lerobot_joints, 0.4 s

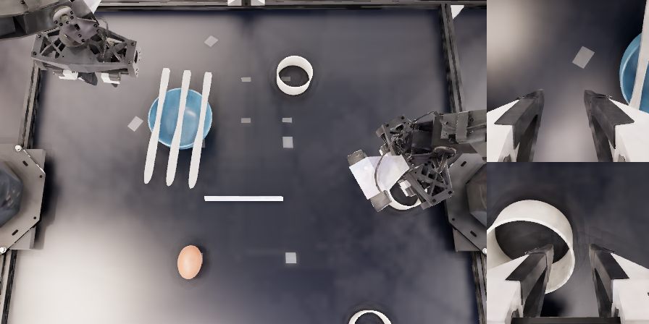R joints -14 -15 60 -1 46 -39, 46 -279 32, 0 -1 -100, 90 44 -1, 27. L joints 37 -8 30 0 69 -47, 182 235 137, 0 0 -100, -10 -100 0, 30. Camera -156 -9 810, 28 1 -96, 0 -100 -1
{"right_j1.pos": -13.8, "right_j2.pos": -15.1, "right_j3.pos": 60.4, "right_j4.pos": -0.6, "right_j5.pos": 45.5, "right_j6.pos": -38.8, "right_grip.pos": 45, "left_j1.pos": 37.2, "left_j2.pos": -8.3, "left_j3.pos": 29.5, "left_j4.pos": 0.4, "left_j5.pos": 69.1, "left_j6.pos": -47.3, "left_grip.pos": 50}

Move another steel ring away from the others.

{"right_j1.pos": -12.5, "right_j2.pos": -21.2, "right_j3.pos": 56.6, "right_j4.pos": -0.7, "right_j5.pos": 51.9, "right_j6.pos": -38.0, "right_grip.pos": 47, "left_j1.pos": 37.2, "left_j2.pos": -8.3, "left_j3.pos": 29.5, "left_j4.pos": 0.4, "left_j5.pos": 69.1, "left_j6.pos": -47.3, "left_grip.pos": 49}
